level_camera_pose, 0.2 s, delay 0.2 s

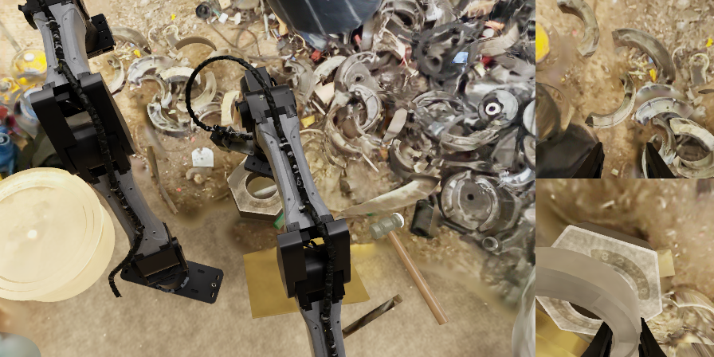R 3 844 372, 0 100 2, 34 -2 94, 25. L -358 779 613, -9 92 39, 93 -7 37, 39. Camera 928, 0 93 38, 100 0 0
R501711343500600502534498594025 L410695403491592539593493537039

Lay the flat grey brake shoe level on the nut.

R502716340504600495535503594056 L410695403491592539593493537038
